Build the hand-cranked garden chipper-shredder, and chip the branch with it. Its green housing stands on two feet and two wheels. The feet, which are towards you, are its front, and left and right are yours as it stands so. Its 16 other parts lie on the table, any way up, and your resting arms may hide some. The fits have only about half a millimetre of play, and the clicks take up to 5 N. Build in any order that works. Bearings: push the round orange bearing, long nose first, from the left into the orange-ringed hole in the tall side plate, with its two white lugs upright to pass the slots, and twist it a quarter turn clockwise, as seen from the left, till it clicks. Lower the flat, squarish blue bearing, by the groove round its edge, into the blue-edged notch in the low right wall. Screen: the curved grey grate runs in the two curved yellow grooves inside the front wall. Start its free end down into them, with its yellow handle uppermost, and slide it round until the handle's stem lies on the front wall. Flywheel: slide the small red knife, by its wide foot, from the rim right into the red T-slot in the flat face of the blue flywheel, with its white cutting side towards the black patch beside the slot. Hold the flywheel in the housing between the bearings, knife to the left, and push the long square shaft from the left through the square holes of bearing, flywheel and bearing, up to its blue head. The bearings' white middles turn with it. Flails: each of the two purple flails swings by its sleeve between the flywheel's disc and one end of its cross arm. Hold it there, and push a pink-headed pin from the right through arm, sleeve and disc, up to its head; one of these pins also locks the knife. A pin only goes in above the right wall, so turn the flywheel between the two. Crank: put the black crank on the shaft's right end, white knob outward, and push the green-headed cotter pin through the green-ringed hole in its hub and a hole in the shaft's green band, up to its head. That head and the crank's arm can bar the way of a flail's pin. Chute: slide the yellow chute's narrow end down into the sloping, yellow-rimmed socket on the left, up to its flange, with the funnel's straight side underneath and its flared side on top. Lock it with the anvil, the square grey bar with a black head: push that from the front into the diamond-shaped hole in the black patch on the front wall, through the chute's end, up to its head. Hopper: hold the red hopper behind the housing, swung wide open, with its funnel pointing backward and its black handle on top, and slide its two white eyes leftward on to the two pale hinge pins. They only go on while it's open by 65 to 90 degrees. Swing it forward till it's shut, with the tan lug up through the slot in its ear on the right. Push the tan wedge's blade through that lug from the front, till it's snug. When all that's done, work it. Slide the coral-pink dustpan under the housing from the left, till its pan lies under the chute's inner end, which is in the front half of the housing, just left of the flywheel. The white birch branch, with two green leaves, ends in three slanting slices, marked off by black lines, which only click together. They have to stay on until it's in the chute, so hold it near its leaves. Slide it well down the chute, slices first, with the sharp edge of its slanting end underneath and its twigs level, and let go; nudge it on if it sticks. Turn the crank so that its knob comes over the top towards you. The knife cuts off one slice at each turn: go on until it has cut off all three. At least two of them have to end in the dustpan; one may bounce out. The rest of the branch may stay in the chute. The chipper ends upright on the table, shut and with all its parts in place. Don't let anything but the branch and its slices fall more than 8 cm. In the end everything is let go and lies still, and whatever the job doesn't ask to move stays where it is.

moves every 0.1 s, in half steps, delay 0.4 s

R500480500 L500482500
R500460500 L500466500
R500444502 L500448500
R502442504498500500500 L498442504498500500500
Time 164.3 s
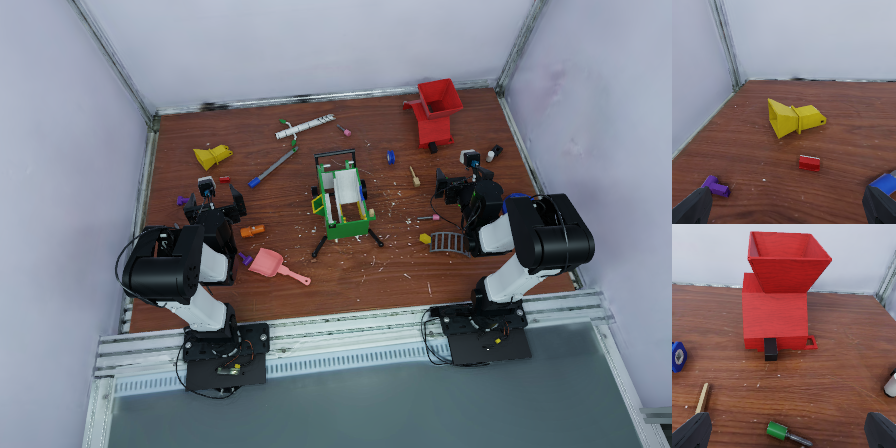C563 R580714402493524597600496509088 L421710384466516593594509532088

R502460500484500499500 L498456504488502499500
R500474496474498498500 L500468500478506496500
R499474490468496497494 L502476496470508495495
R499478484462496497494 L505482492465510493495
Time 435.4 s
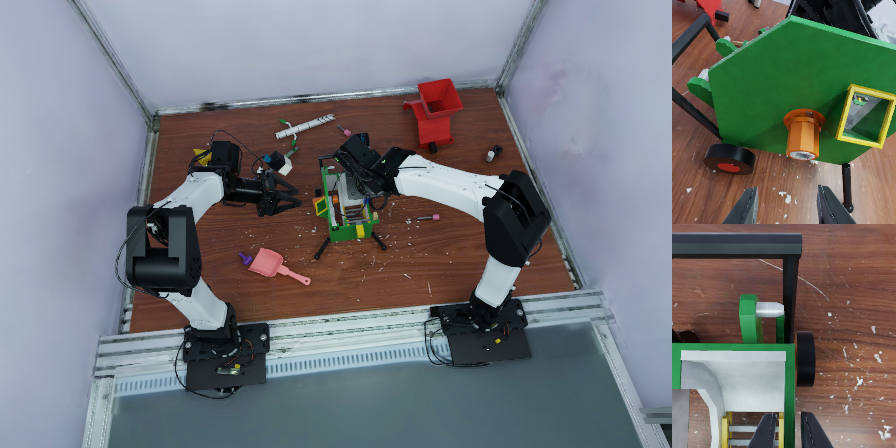C563 R518710385493586550599501512013 L479704374591542509522473406033

R500506500 L511500485448500475500
R500506500 L514500483455500482500
R500506500 L515498485463500485500
R500506500 L517502488463500487500
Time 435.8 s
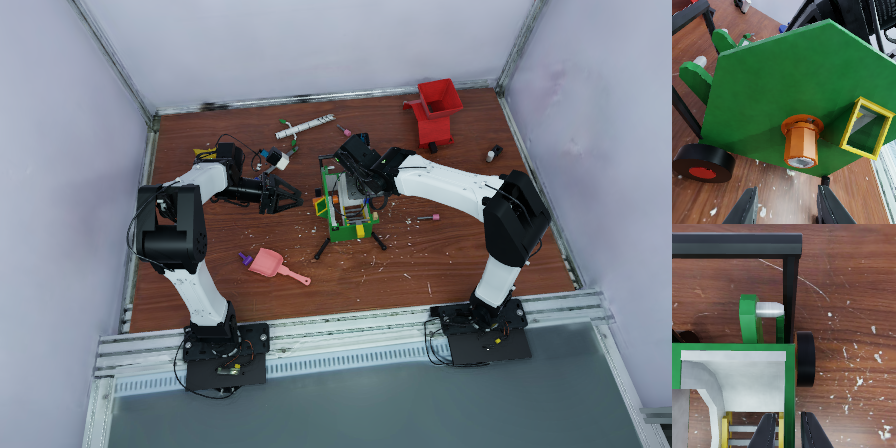C563 R518710385493586550599501512013 L481706375596529500516449415033

R500506500 L521508488469502489500
R500506500 L521512488474502494500
R500506500 L515514487478502496500
R500506500 L509514487480500496500
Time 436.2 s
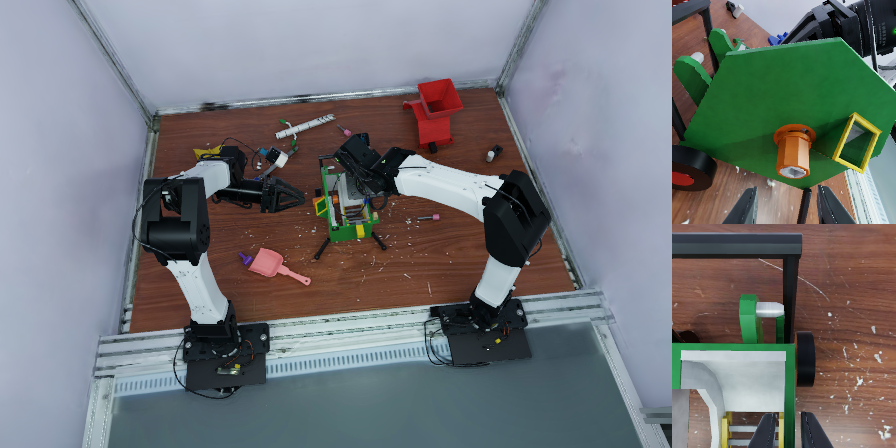C563 R518710385493586550599501512013 L482704374598522498512438423033

R500506500 L505512486482500498500
R500506500 L503510486482500498500
R500506500 L503506486484502499500
R500506500 L503506486486502499500
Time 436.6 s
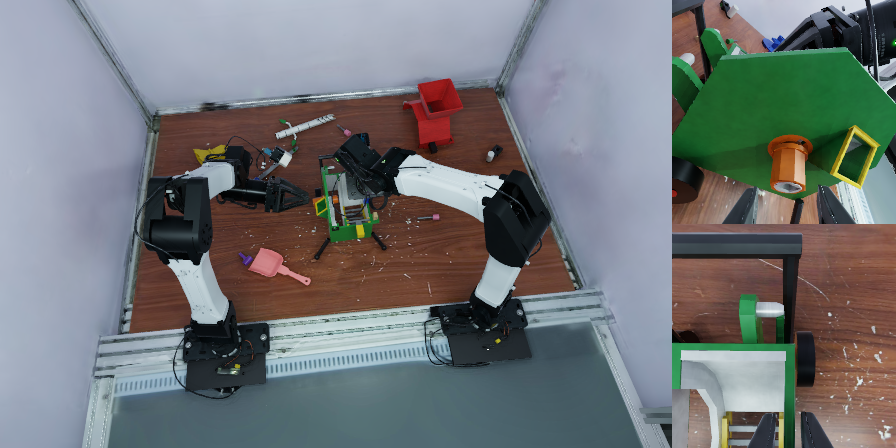C563 R518710385493586550599501512013 L485705374598519497510435425033

R500506500 L503506486486502499500
R500506500 L501508490490502499500
R500506500 L501508492492502499500
R500506500 L500506496
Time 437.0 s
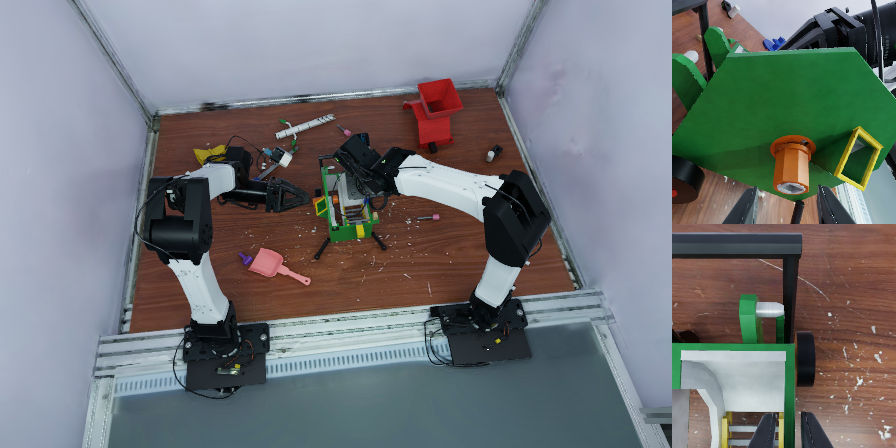C563 R518710385493586550599501512013 L485705374598519497510433427033

R500506500
R500506500
R500506500 L499498506
R500506500 L499498506
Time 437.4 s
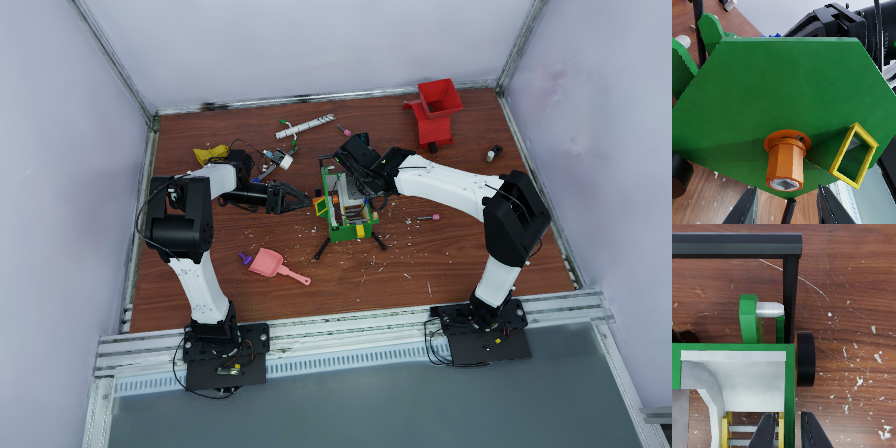C563 R518710385493586550599501512013 L485706372598518495509429431033

R500506500
R500506500
R500506500
R500506500 L504500500
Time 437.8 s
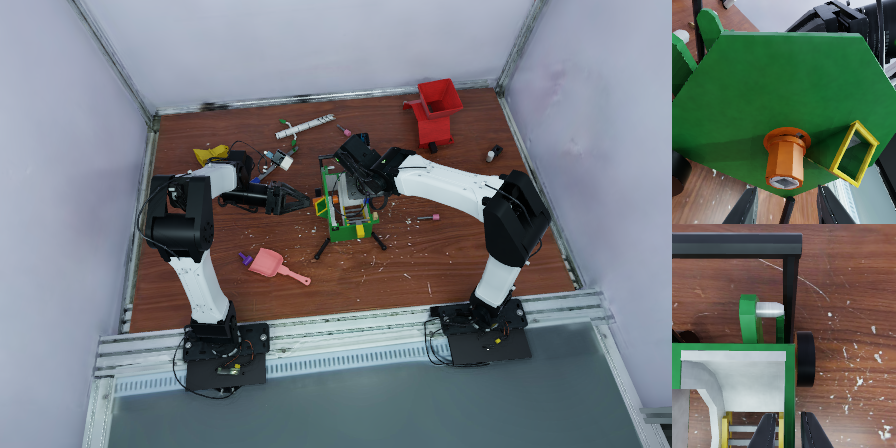C563 R518710385493586550599501512013 L485706373598518494509429430033

R500506500 L508502499
R500506500 L516502497500498500500
R500506500 L521504494
R500506500 L516498495
R500506500 L516488503506496501500
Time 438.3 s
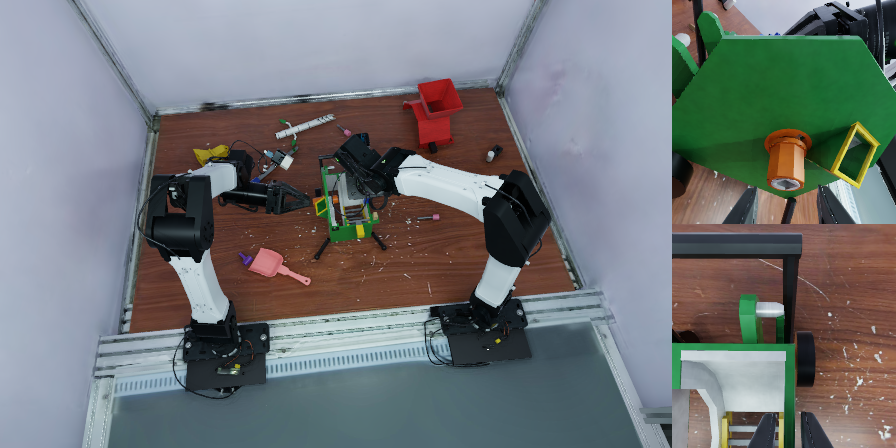C563 R518710385493586550599501512013 L485706373598518494509429430033

R500506500 L513486507508496501500
R500506500 L516488503506496501500
R500506500 L516490503506498501500
R500506500 L514490503506496501500
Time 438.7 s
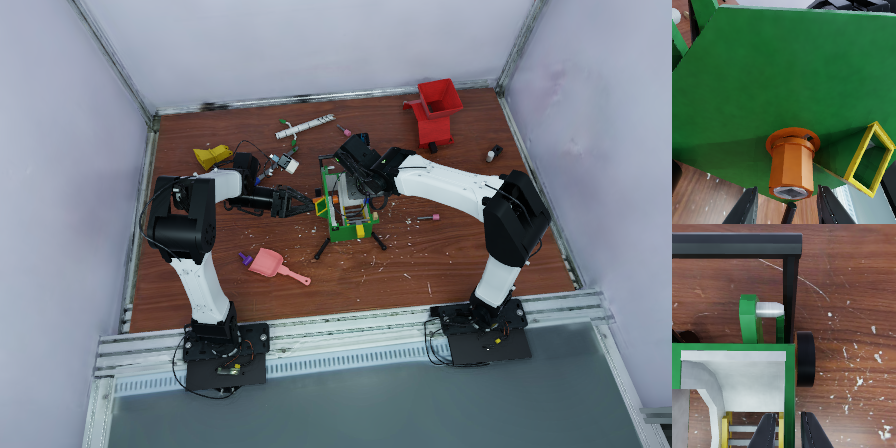C563 R518710385493586550599501512013 L488708371598518493509427432033

R500506500 L508490505508496501500
R500506500 L504488502508496503500
R500506500 L502486504508496503500
R500506500 L500488502508498503500
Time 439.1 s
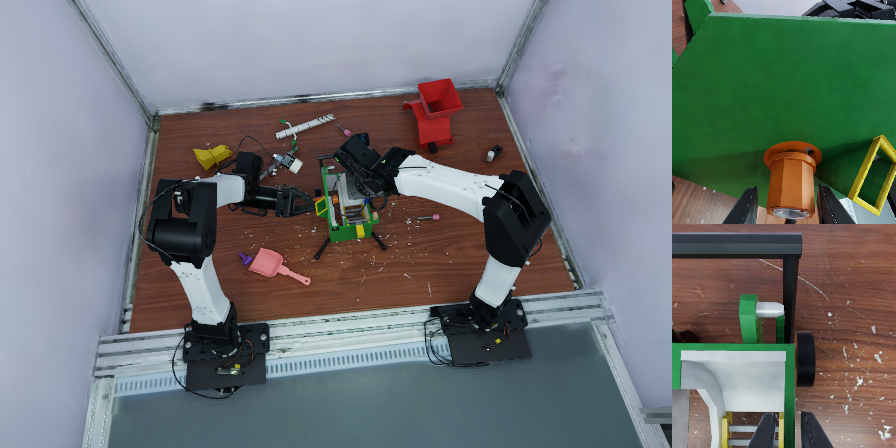C563 R518710385493586550599501512013 L491709372598517494508427432033

R500506500 L500490502508498503500
R500506500 L500492500508498503500
R500506500 L500492500508498503500
R500506500 L500496502506498503500
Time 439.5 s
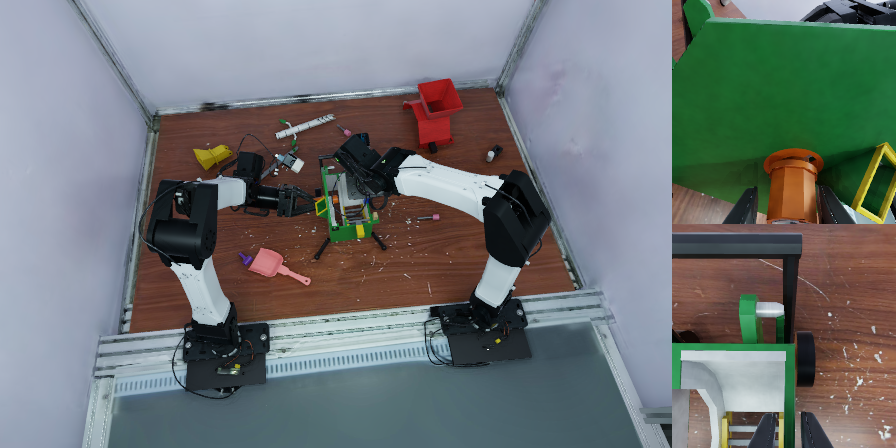C563 R518710385493586550599501512013 L492708372598517494508427432033

R500506500
R500506500
R500506500
R500506500
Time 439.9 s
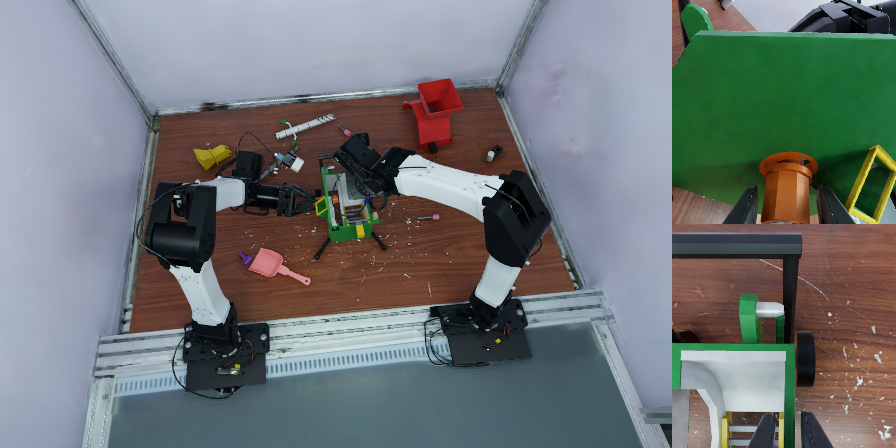C563 R518710385493586550599501512013 L491707372598518496510429430033

R500506500
R500506500
R500506500
R500506500 L500502498500500500467
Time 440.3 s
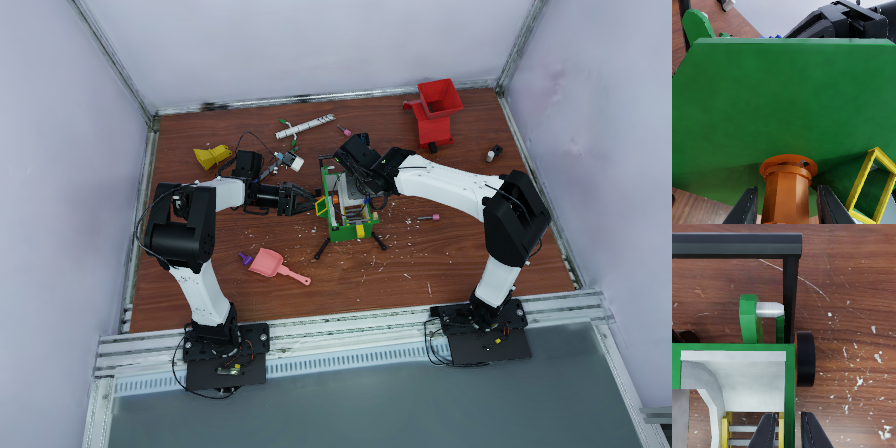C563 R518710385493586550599501512013 L491707372598518496510429430033

R500506500 L500502498500500500467
R500506500 L498500500500500500478
R500506500 L498500500498500502478
R500506500 L500500500498500502478
R500506500
R500506500
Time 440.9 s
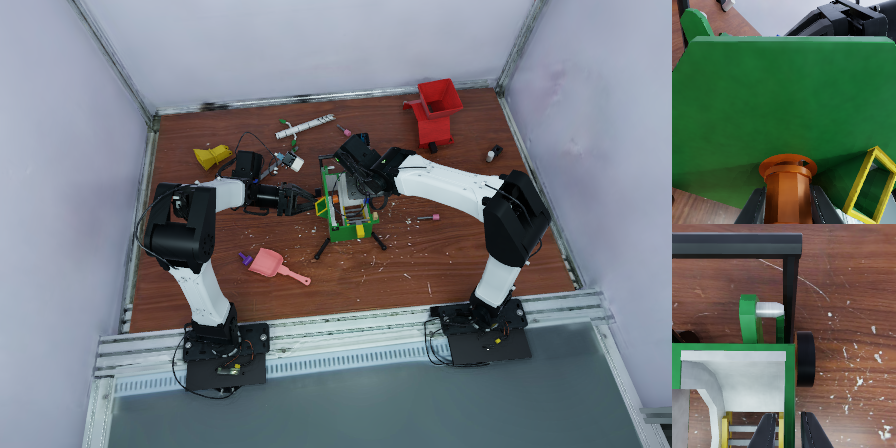C563 R518710385493586550599501512013 L491707372598518496510430430023

R500506500
R500506500
R500506500
R500506500
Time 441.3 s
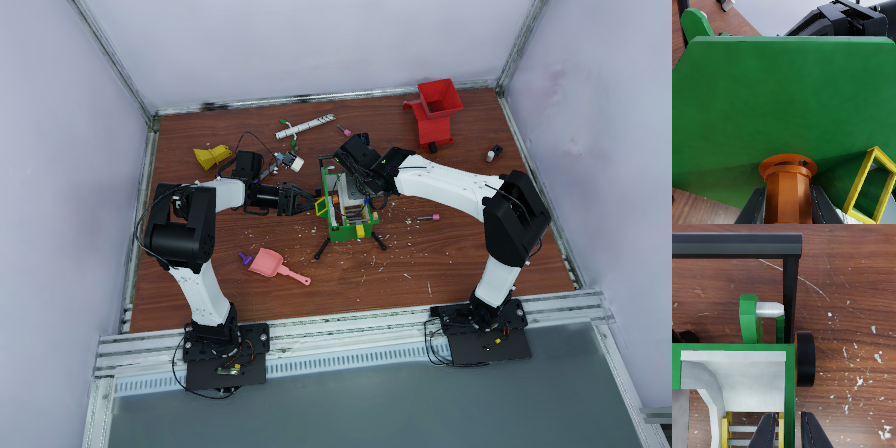C563 R518710385493586550599501512013 L491707372598518496510429430023

R500506500
R500506500
R500506500
R500506500
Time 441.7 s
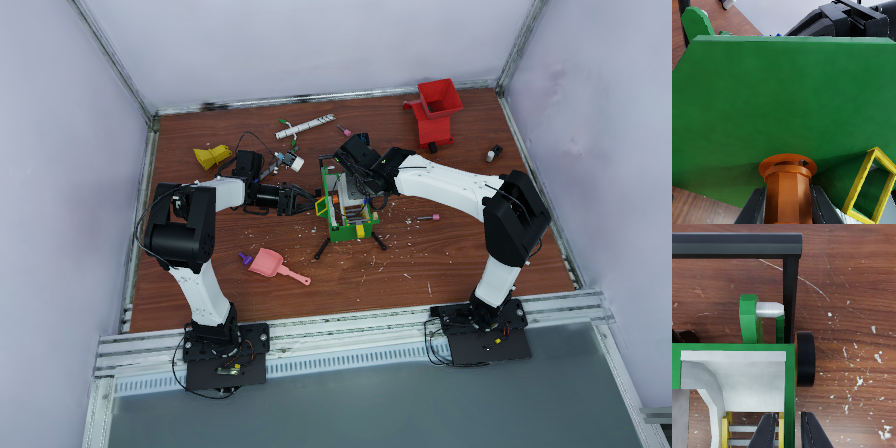C563 R518710385493586550599501512013 L491707372598518496510429430023

R500506500
R500506500
R500506500
R500506500 L504500500
R500506500 L510500501
R500506500 L510500501
R500506500 L508500501
R500506500 L508500501
R500506500 L508500501
R500506500 L508500501512500501490
R500506500 L508500501520500502490
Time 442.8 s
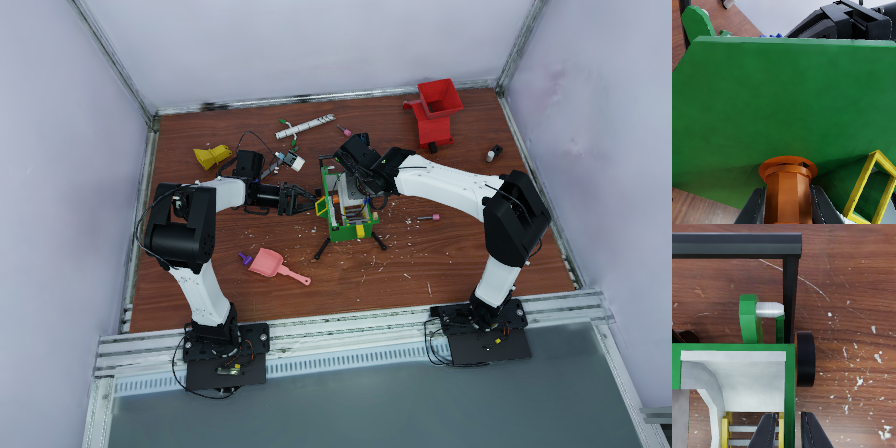C563 R518710385493586550599501512013 L492707372598518496510428431023

R500506500 L508500503526500502490
R500506500 L508502503530502505490
R500506500 L508500503534502503490
R500506500 L508502503536502505490
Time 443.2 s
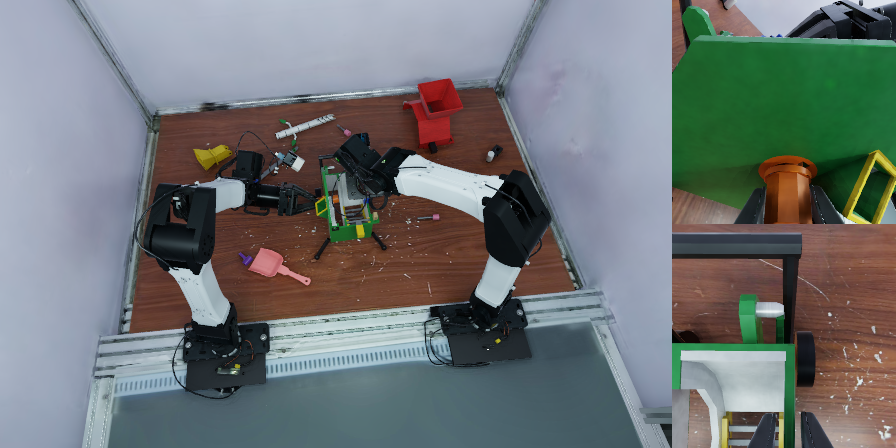C563 R518710385493586550599501512013 L492707372598519497511430430023

R500506500 L508502503540502506490
R500506500 L506502503546502506490
R500506500 L506502505556502507490
R500506500 L507500507562502508490
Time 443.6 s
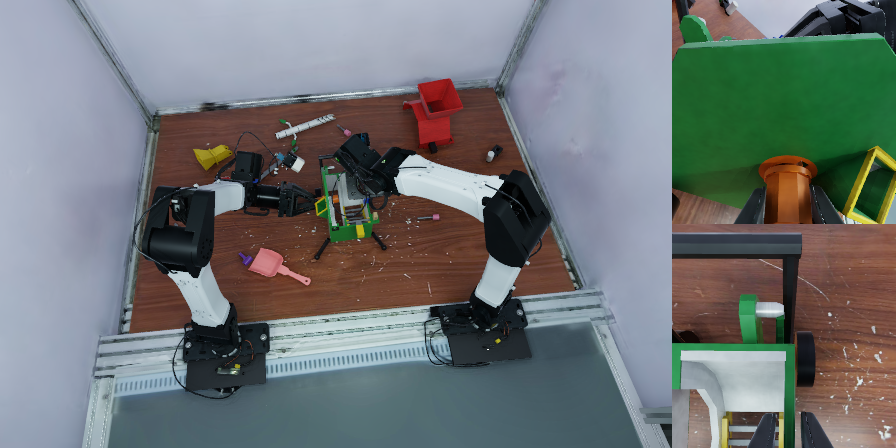C563 R518710385493586550599501512013 L492707372598520498512434426023

R500506500 L507500509566504508490
R500506500 L507500511570504508490
R500506500 L507498513574504509490
R500506500 L507498515577504509490
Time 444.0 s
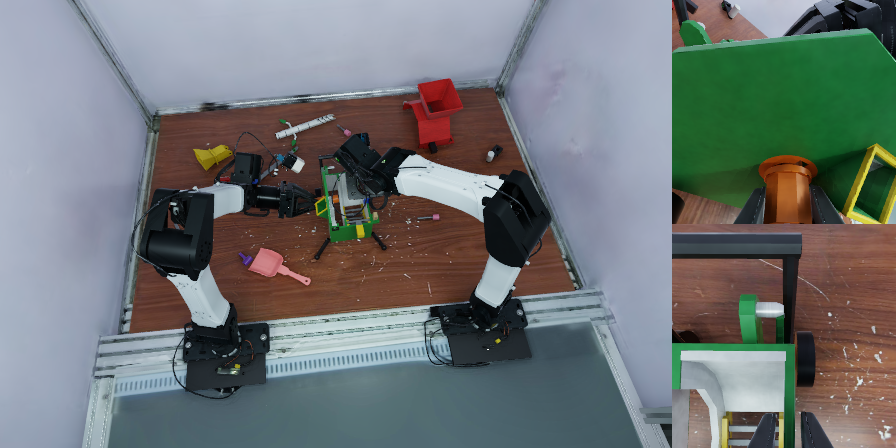C563 R518710385493586550599501512013 L492707372598522501514440422024

R500506500 L507498515585504510490
R500506500 L507496517591504512490
R500506500 L507496517595504513490
R500506500 L507494517597504513490
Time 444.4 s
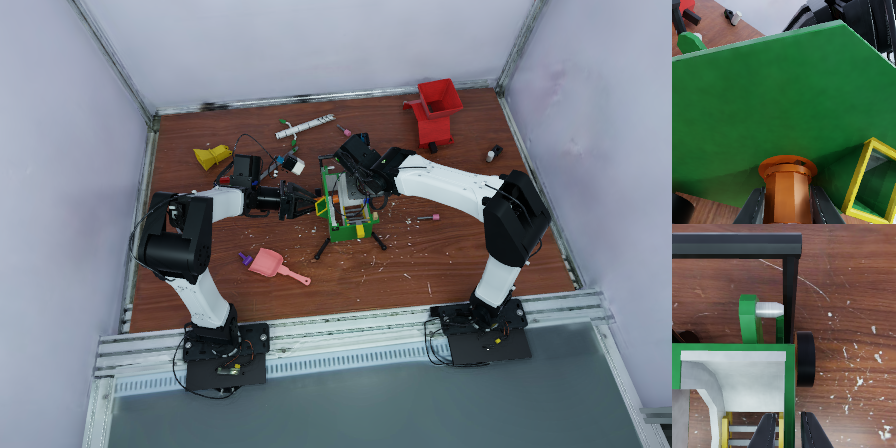C563 R518710385493586550599501512013 L492707372597523504515450415025

R500506500 L505492516597504513490
R500506500 L505492516595504513490
R500506500 L505490516593504510490
R500506500 L505488516587504510490
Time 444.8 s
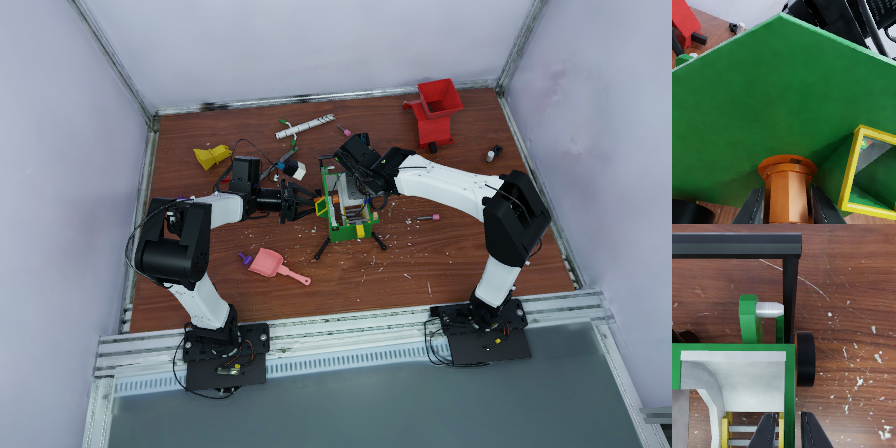C563 R518710385493586550599501512013 L492707372596526510517473405025

R500506500 L505486514583504510490
R500506500 L505486514581502509490
R500506500 L505484512587502510490
R500506500 L505484514593504512490
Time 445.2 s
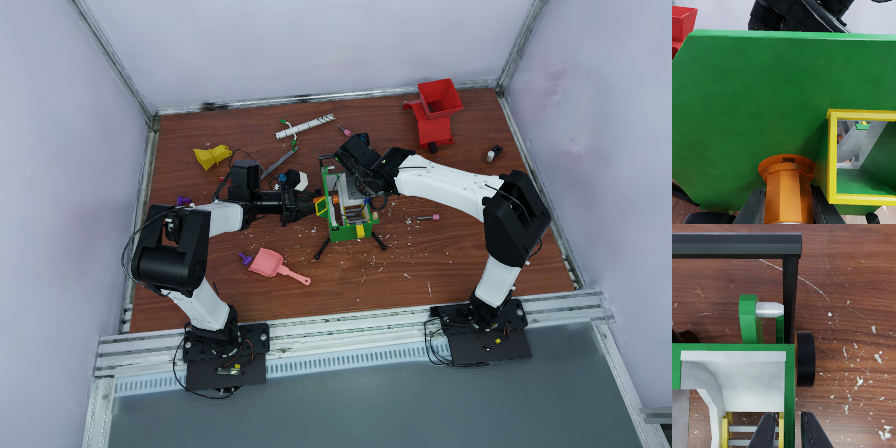C563 R518710385493586550599501512013 L492707373595526518516507402024

R500506500 L505482512597504513490
R500506500 L505482511599504515490
R500506500 L505484509597504515490
R500506500 L505486507593506514490
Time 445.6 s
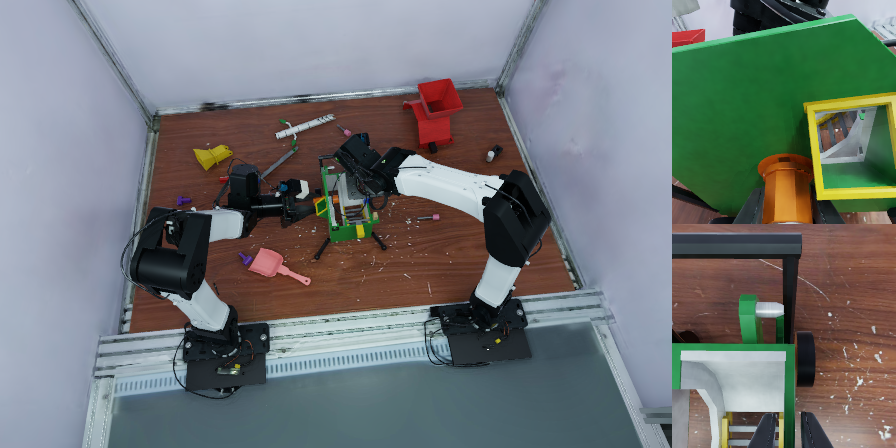C563 R518710385493586550599501512013 L492708373594524523517524405025

R500506500 L506488505583506514490
R500506500 L506490501573508511490
R500506500 L506490499562508508490
R500506500 L506492499550508507490
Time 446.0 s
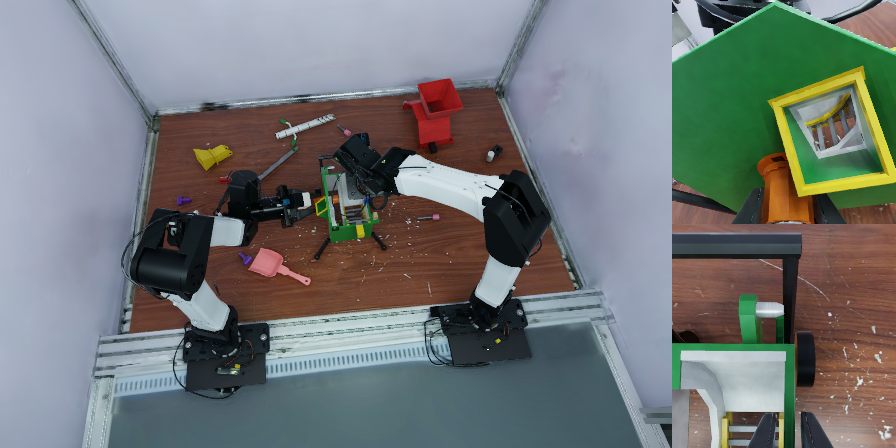C563 R518710385493586550599501512013 L492708373593522530516551415025

R500506500 L506492499538508503490
R500506500 L506492497530508503490
R500506500 L506492497526506502490
R500506500 L506492497522506500490
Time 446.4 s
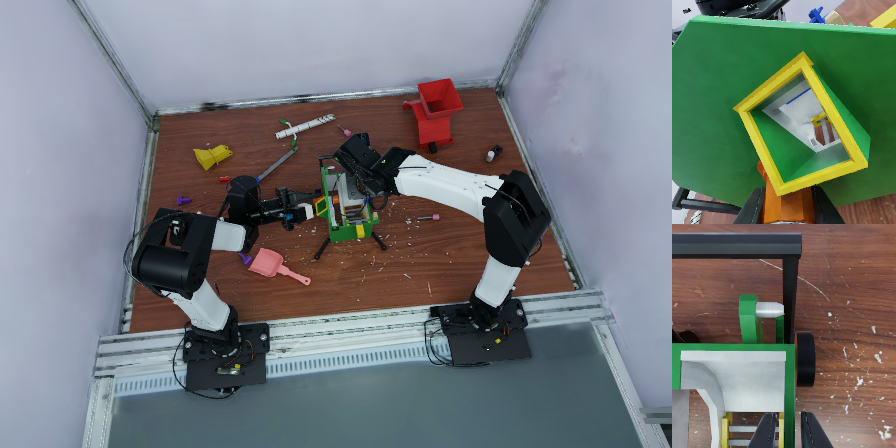C563 R518710385493586550599501512013 L492707374592519535512570429024

R500506500 L500492498522506500490
R500506500 L496494498518506500490
R500506500 L492494497514506501490
R500506500 L488494495512506501490
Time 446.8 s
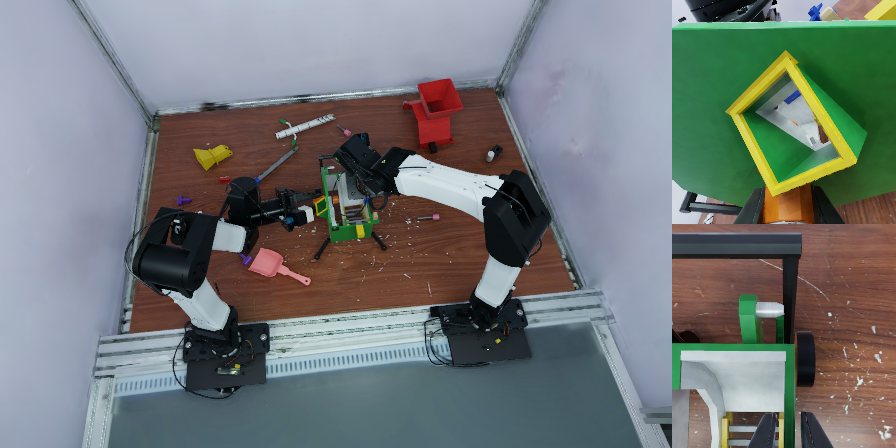C563 R518710385493586550599501512013 L492707374592518535511573433024

R500506500 L490494495512506501490
R500506500 L493494493512506501490
R500506500 L493494493512506501490
R500506500 L493494493510506501490
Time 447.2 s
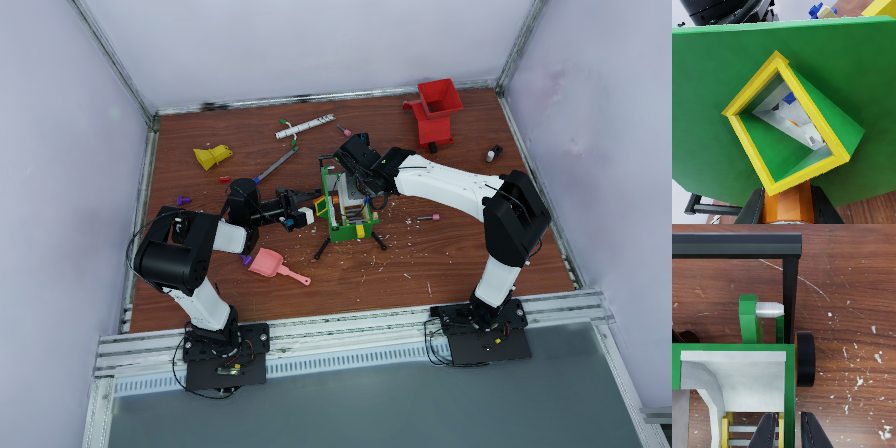C563 R518710385493586550599501513013 L492707374592517535511575435023

R500506500 L493494493512506501490
R500506500 L493494493510506501490
R500506500 L493494493510506501490
R500506500 L493494493510506499490
R500506500 L493494493510506499490
R500506500 L493494493510506501490
R500506500 L493494493510506499490
R500506500 L493494493510506499490
R500506500 L493494493510506499490
R502506500 L495494493508506499490
R502506500 L495494493508506499490
R502506500500502500514 L498496496506504501490
R502506500500502500513 L500500496502502500490
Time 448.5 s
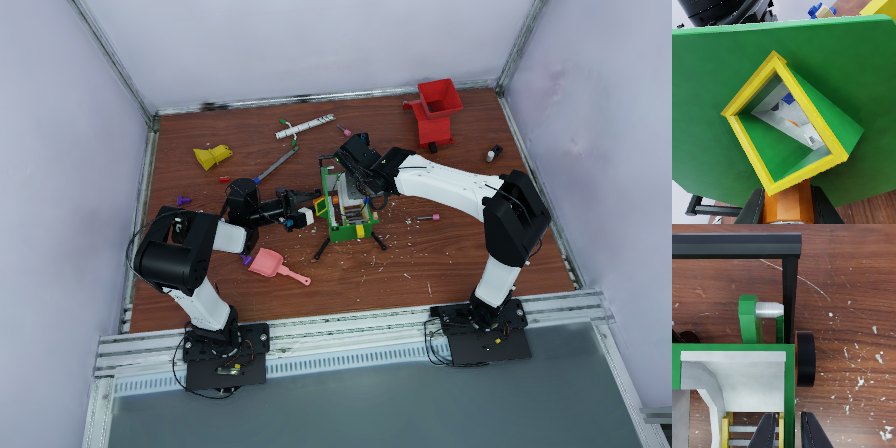C563 R518710385493586550599501513013 L491707374592517535511576436023

R502504500500502500511 L500498496502502500515
R498492498 L500498496502502500515
R494480497 L500500496500502500513
R494480497 L498502504492496497500
R494482497 L497504508486492497500
R496482500 L495504508486492497500
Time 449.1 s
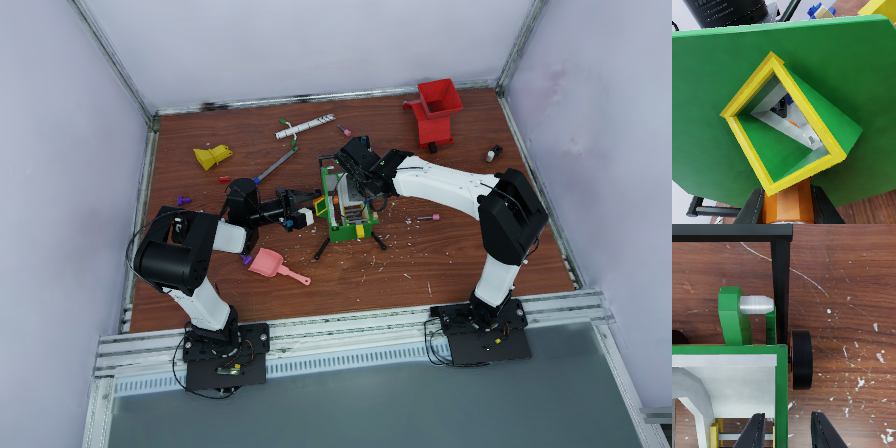C563 R519713385495587549599500512025 L492707373593516533508579439036

R498482502 L495506508486492499500
R498482500 L495506508488492499500
R500486500 L497506508492494499500
R500490498 L498504504494496499500
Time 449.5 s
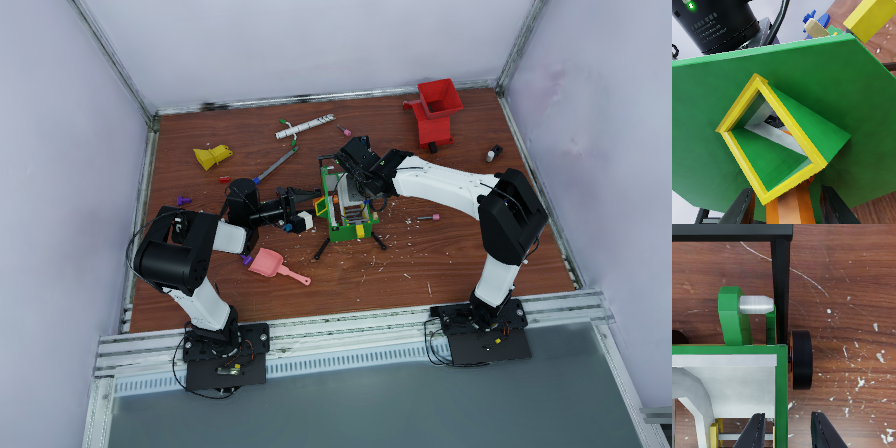C563 R519713385495587549599500512025 L492706372593515532508580440037

R500498498 L498504502
hold
hold
hold
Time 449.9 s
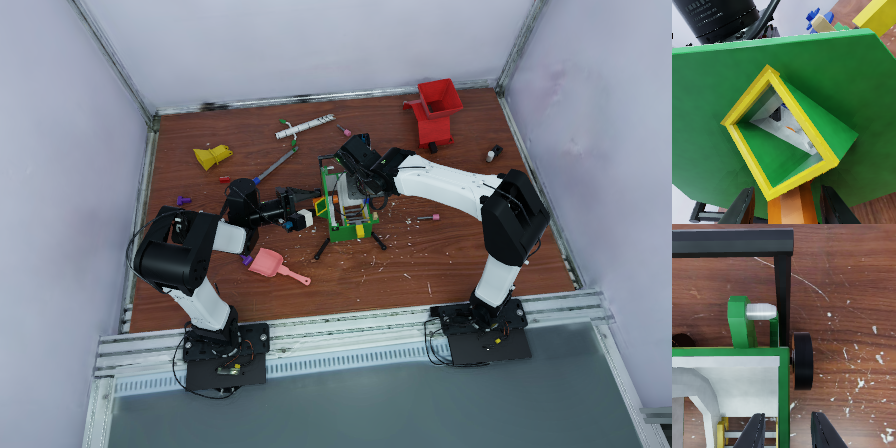C563 R518710385493587550599501511025 L492707373593516534510577437037

R497486488 L482500496500498502500
R496470478 L463498493
R501448468498496500500 L445492485500496500500
R509432465494494499500 L440480474504498498500
R540434478486494497500 L450470455505500494500
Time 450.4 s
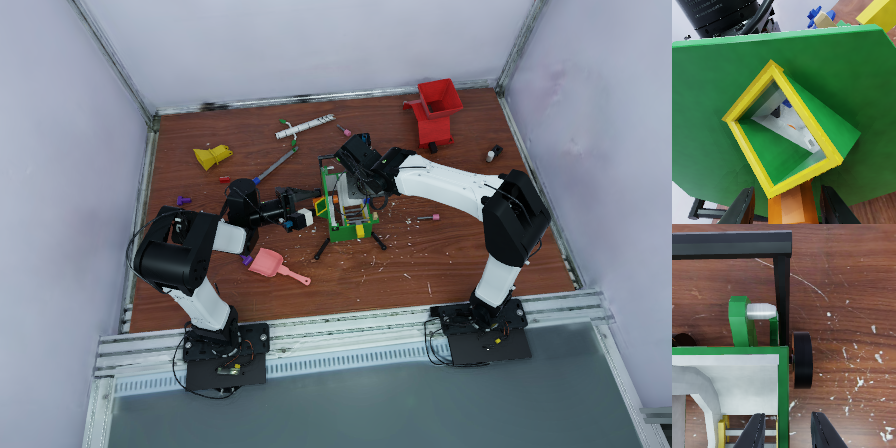C563 R518710385493587549599501511025 L491707373592516535510576436037

R562444486476492494500 L459462446505502492500
R567468488473490491500 L473462447505504492500
R581486497473490488505 L485458448503506492500
R583498497475488486506 L493458447501508490500
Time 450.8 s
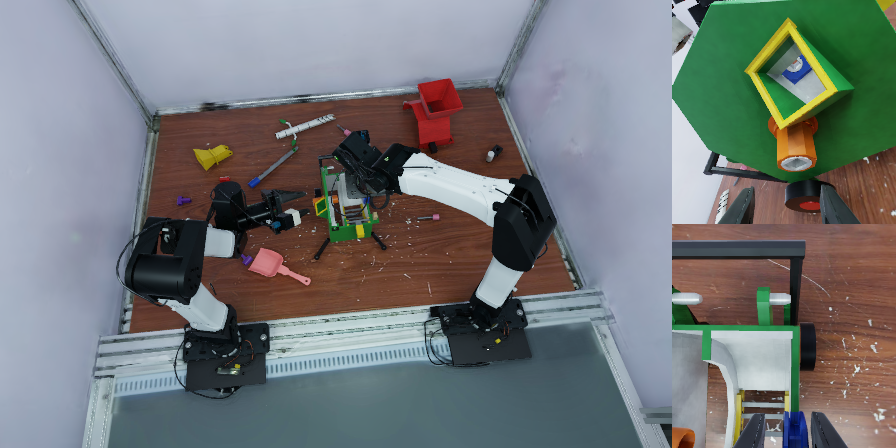C563 R517700381491587549599503514025 L481706372589517542516575436037

R586498502475486486500 L493456443499508490500
R588498508479488486500 L492464451497506492500
R587498510481488486500 L493472461497504494500
R585500510481488486500 L495482467495504493500
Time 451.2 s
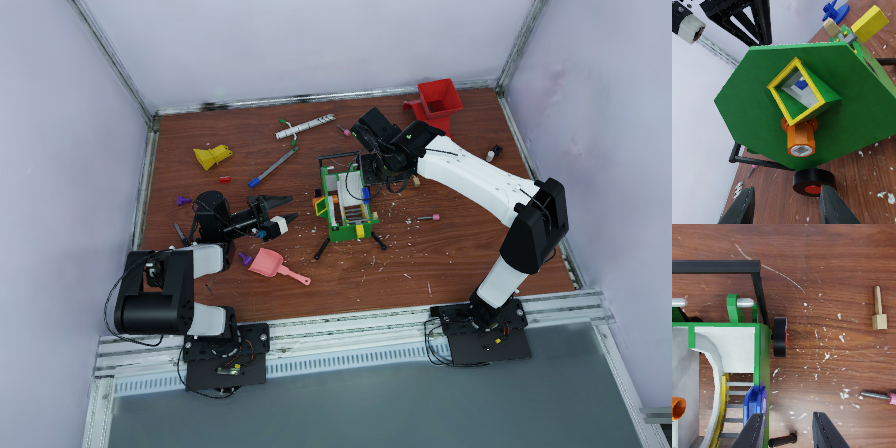C563 R529694382493591541599501513030 L476699365589512544519577440037

R587504510481486486500 L498494476492504495500
R587506510481486484500 L499498484494506495500
R585512510481486484500 L503500490496506498500
R584516508479484484500 L503500492496506498500
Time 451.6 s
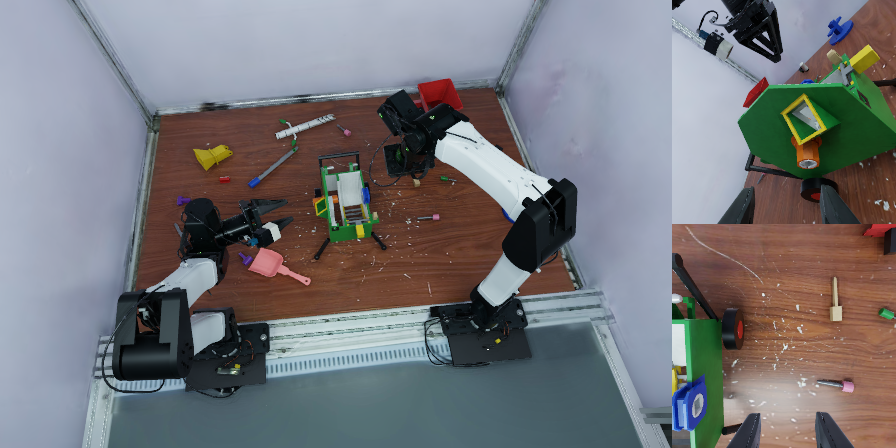C563 R544692385500594533599495514030 L474693359589508544522578441037

R585520510477484484500 L503500492
R583524510475482484500 L503500494
R586532508474480482506 L502498496
R586536506472478481505 L500498498
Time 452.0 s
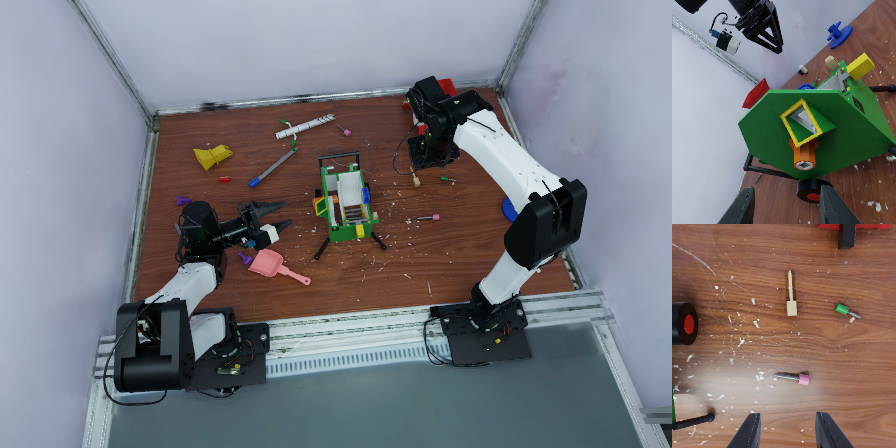C563 R558691388506596528598489515030 L474693358589508544522577440037

R586536504470478479500
R590536504470474479500
R592538500468472479500
R587538498468472481500
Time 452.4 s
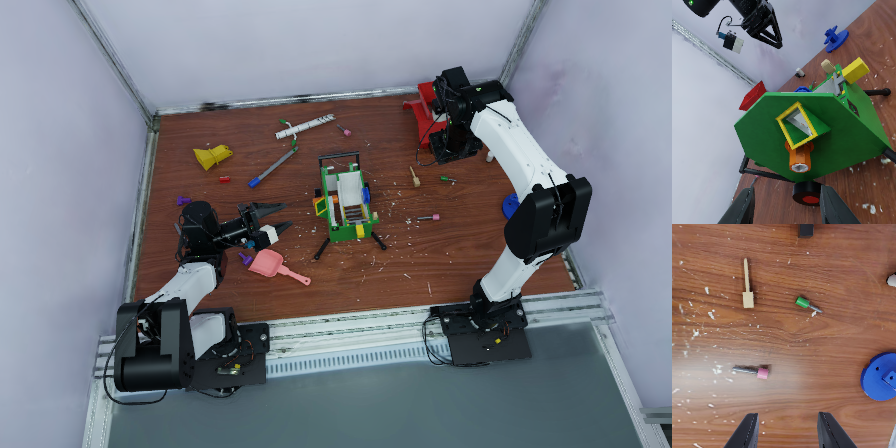C563 R572692391512597521596483521035 L475693357590508542522576438037

R585542496464468481500
R585546494462464480500
R565540490465470485500
R566542486463468487500
